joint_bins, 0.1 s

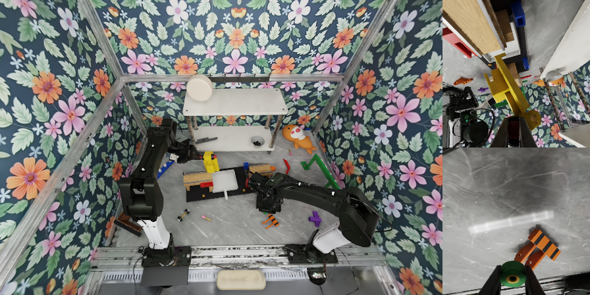R joints 47 88 56 -60 0 59, 170 -129 74, -3 -3 -100, -21 -98 3, 25. L joints -2 102 96 -71 43 -89, 369 180 227, 13 -67 -73, 97 -5 22, 13. Camera -125 84 908, 63 -1 -78, -2 -100 0

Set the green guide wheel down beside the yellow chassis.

132 132 131 130 128 128 27 129 128 127 128 128 127 0
